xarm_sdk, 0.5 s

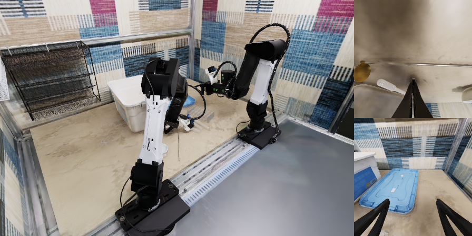R 367 -306 128, 99 3 -16, 3 -100 -2, 94. L 271 33 14, 20 28 -94, -81 59 0, 3. Camera -327 460 564, 65 -54 -54, -64 -77 0
right.set_servo_cartesian([366.7, -305.9, 128.4, -171.3, -80.7, -6.8])
right.set_gripper_position(850)
left.set_servo_cartesian([271.1, 32.7, 14.3, 179.7, 19.9, -126.0])
left.set_gripper_position(23)

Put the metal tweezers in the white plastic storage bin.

right.set_servo_cartesian([366.7, -305.9, 128.5, -171.3, -80.7, -6.8])
left.set_servo_cartesian([244.9, 8.5, 55.8, 180.2, 5.3, -125.3])
left.set_gripper_position(0)
